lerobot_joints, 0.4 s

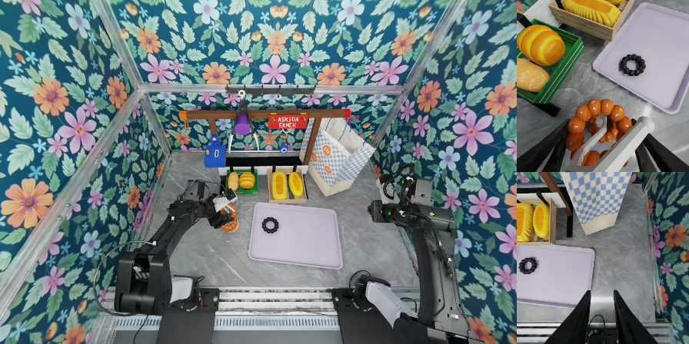R joints -13 55 69 -69 -9 -10, 232 -334 256, 56 1 -83, 0 -100 -1, 33. L joints -4 73 46 -30 35 48, 291 191 127, 36 -58 -73, -88 -47 -6, 76. Camera -127 72 901, 63 -1 -78, 0 -100 1
{"right_j1.pos": -13.4, "right_j2.pos": 55.4, "right_j3.pos": 69.1, "right_j4.pos": -69.1, "right_j5.pos": -8.8, "right_j6.pos": -10.2, "right_grip.pos": 36, "left_j1.pos": -4.4, "left_j2.pos": 73.4, "left_j3.pos": 46.4, "left_j4.pos": -30.5, "left_j5.pos": 35.1, "left_j6.pos": 47.9, "left_grip.pos": 82}

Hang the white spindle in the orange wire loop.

{"right_j1.pos": -13.4, "right_j2.pos": 55.4, "right_j3.pos": 69.1, "right_j4.pos": -69.1, "right_j5.pos": -8.8, "right_j6.pos": -10.2, "right_grip.pos": 35, "left_j1.pos": -4.5, "left_j2.pos": 73.4, "left_j3.pos": 46.4, "left_j4.pos": -30.5, "left_j5.pos": 35.1, "left_j6.pos": 47.9, "left_grip.pos": 98}
